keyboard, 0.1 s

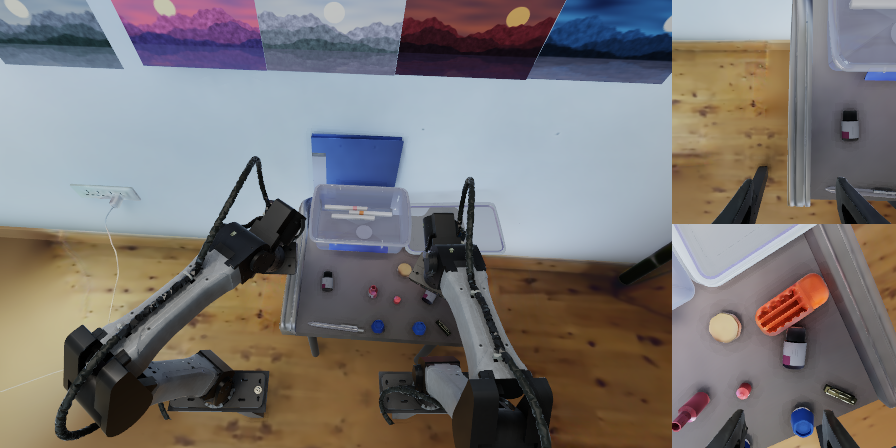R 219 791 333, 14 96 26, 86 1 -51, 48. L -129 733 363, 2 91 42, 100 0 -3, 55. Camera 913, 0 85 52, 100 0 0

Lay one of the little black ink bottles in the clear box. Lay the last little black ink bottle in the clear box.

R> a1 f14 s7 k2 x1 L> d19 f17 s2 i1 e1 x7
